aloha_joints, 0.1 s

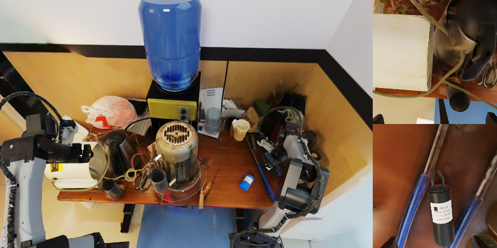R joints -27 97 73 -56 -4 -52, 312 -454 94, 19 -2 -98, 42 -90 10, 68. L joints 12 76 97 -83 5 12, 275 351 301, 48 0 -88, -2 -100 -2, 93. Camera -124 -32 879, 67 -3 -74, -7 -100 -1
[0.206, 1.322, 1.693, -1.445, 0.090, 0.207, 1.00, -0.463, 1.695, 1.277, -0.976, -0.071, -0.899, 0.73]

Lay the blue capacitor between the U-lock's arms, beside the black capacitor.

[0.206, 1.322, 1.693, -1.445, 0.090, 0.207, 1.00, -0.378, 1.589, 1.170, -1.000, 0.001, -0.553, 0.73]
